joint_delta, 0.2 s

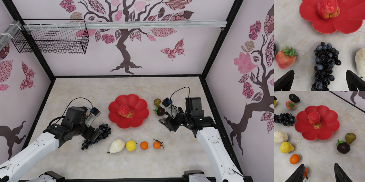R joints 2 62 50 -39 -34 -35, 279 -198 192, 49 58 -65, 77 -64 0, 54. L joints -24 66 42 -29 7 14, 271 164 119, 50 -34 -80, -63 -77 -6, 90. Camera -124 -58 889, 64 -1 -77, -2 -100 0

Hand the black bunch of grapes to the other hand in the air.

R500500500500500500501 L524469480463555547501
